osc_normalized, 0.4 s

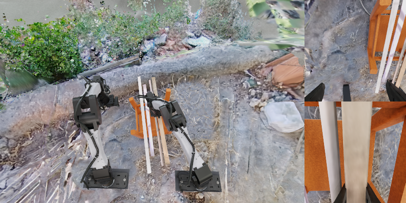R 471 -27 155, 21 -16 -96, 15 -97 20, 25. L 427 279 329, 3 -20 -98, 14 -97 20, 91. Camera -126 -22 1330, 51 4 -86, 3 -100 -2

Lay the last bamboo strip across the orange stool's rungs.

[-0.004, 0.000, -0.002, -0.007, 0.000, -0.005, 0.23, 0.000, 0.000, 0.000, 0.000, 0.000, 0.000, -1.00]
